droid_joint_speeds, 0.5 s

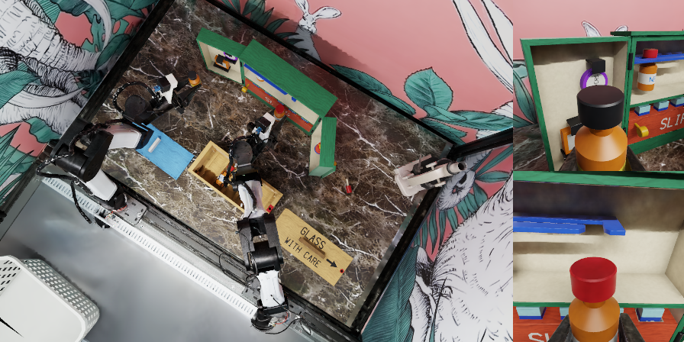R joints 44 128 74 51 49 0, 490 -10 155, 99 -10 -3, -9 -99 5, 31. L joints 5 103 31 77 28 -1, 439 257 172, 91 -41 5, -41 -91 1, 31. Camera 203 -116 1229, 10 7 -99, 53 -85 0

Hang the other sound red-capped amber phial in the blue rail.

[0.00, 0.00, 0.00, -0.01, 0.01, 0.01, 0.77, 0.00, 0.00, 0.00, 0.00, 0.00, 0.00, 0.77]
